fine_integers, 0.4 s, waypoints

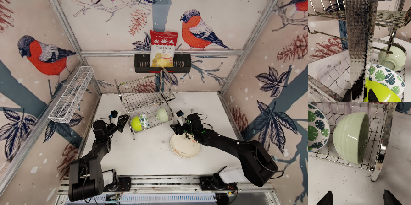R 336 -81 126, 62 55 -56, 62 -78 -8, 63. L 346 244 201, 77 -63 -10, -63 -78 2, 21. Camera -111 62 898, 64 0 -77, -1 -100 -1
33589,-8071,12638,-23620,-7704,-12090,6333,34578,24425,20128,19309,-6663,17301,2088

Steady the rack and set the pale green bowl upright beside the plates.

35369,-5255,14772,-22274,-7709,-12743,6387,34578,24424,20128,19308,-6664,17300,0
